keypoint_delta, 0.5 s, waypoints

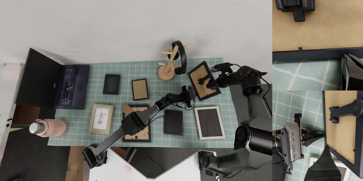R 362 727 230, -14 98 14, 97 11 23, 58. L 313 883 208, 86 46 21, 20 7 -98, 0. Camera 893, -9 96 27, 100 9 0

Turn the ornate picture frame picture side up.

R438508483546514507533489502 L490489501499502497499502497
